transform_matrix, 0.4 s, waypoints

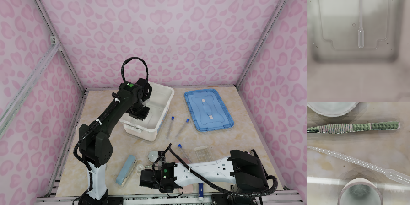R 103 19 62, 33 4 -94, 10 -99 0, 74. L 365 125 180, 12 -5 -99, -42 -91 0, 26. Camera -112 52 885, 63 0 -77, -2 -100 -2
right matrix: 0.937 0.105 0.333 0.103 0.097 -0.994 0.039 0.019 0.335 -0.004 -0.942 0.062; gripper: 0.074
left matrix: 0.901 -0.418 0.119 0.365 -0.415 -0.909 -0.051 0.125 0.129 -0.003 -0.992 0.180; gripper: 0.026

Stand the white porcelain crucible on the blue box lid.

right matrix: 0.938 0.105 0.331 0.107 0.097 -0.994 0.042 0.016 0.333 -0.007 -0.943 0.042
left matrix: 0.897 -0.410 0.166 0.344 -0.403 -0.912 -0.078 0.135 0.183 0.003 -0.983 0.210
